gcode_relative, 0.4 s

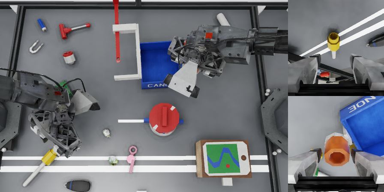R 150 -154 106, 15 -7 -99, 44 90 0, 54. L -83 248 74, -40 34 -85, -66 -75 1, 52. Camera -158 -16 821, 29 1 -96, 0 -100 -1

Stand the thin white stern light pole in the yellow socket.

T1 G91 G1 X3.1 Y-6.8 Z29.6 A0.0 B-0.2 C2.9 S55.6
T2 G91 G1 X-1.1 Y2.0 Z-3.5 A0.2 B0.2 C0.0 S52.3
